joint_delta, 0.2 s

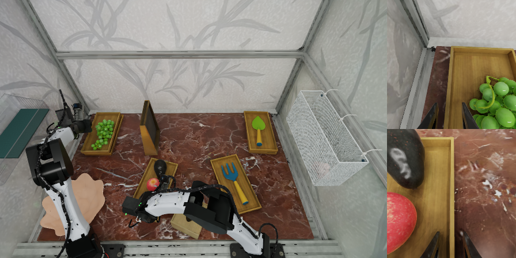R joints 74 128 87 -49 44 89, 225 58 20, 67 -18 -72, -26 -96 0, 29. L joints 22 132 100 -7 14 11, 590 497 87, 78 6 -62, 9 -100 0, 29. Camera -122 -61 886, 64 0 -77, -1 -100 0

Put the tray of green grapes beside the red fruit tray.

R500500500500500500496 L500500500500500500499
